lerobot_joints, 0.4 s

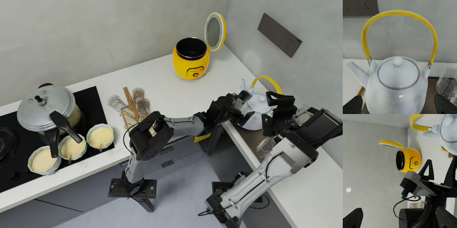R joints -51 44 76 -68 -56 54, 197 -255 384, 93 15 -33, -31 -15 -94, 92. L joints -57 110 73 27 1 1, 316 -256 217, 52 -83 -19, -85 -53 -2, 91. Camera -177 40 900, 54 3 -84, 4 -100 -1
{"right_j1.pos": -51.3, "right_j2.pos": 43.6, "right_j3.pos": 75.9, "right_j4.pos": -68.0, "right_j5.pos": -55.7, "right_j6.pos": 54.0, "right_grip.pos": 99, "left_j1.pos": -56.5, "left_j2.pos": 110.3, "left_j3.pos": 72.6, "left_j4.pos": 26.9, "left_j5.pos": 1.4, "left_j6.pos": 1.3, "left_grip.pos": 99}

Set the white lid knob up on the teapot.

{"done": true}
